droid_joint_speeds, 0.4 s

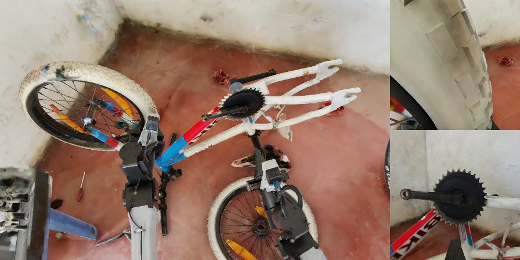R joints 34 67 49 37 14 -5, 351 -25 422, 90 31 30, 33 -95 1, 0. L joints 13 80 78 -6 6 27, 450 299 405, 98 12 -13, 5 -90 -43, 46. Camera -8 1 1117, 52 18 -84, 10 -98 -15

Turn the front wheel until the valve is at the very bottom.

[0.00, 0.00, 0.00, 0.00, 0.00, 0.00, 1.00, 0.03, -0.01, -0.07, 0.03, -0.02, 0.16, 0.56]
